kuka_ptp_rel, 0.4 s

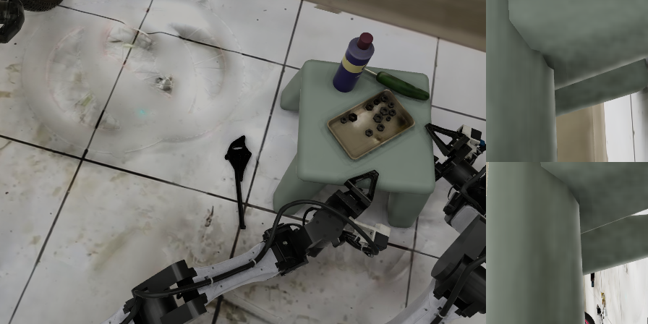R joints -40 124 68 50 -80 87, 455 -480 159, 76 65 -1, -4 3 -100, 90. L joints -66 155 127 23 -19 90, 351 -340 154, 68 -73 -7, -3 6 -100, 90. Camera 29 -3 1071, 38 -8 -92, -3 -100 8

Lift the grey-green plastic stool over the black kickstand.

R: PTP_REL {A1 -2.72, A2 -3.16, A3 -4.84, A4 2.88, A5 6.86, A6 1.28}
R: GRIP(91.8)
L: PTP_REL {A1 -2.25, A2 -6.20, A3 -10.13, A4 3.58, A5 -1.69, A6 0.05}
L: GRIP(91.3)
